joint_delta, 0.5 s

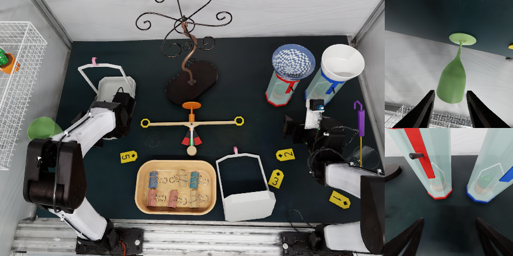R joints -1 91 24 37 -5 -1, 385 -293 64, 86 9 -50, 8 -100 -4, 88. L joints -7 106 65 -57 -69 68, 316 425 124, 7 93 -36, -98 -1 -21, 53. Camera 9 0 876, 39 7 -92, 2 -100 -7

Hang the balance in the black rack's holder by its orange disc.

L487460576388666346496
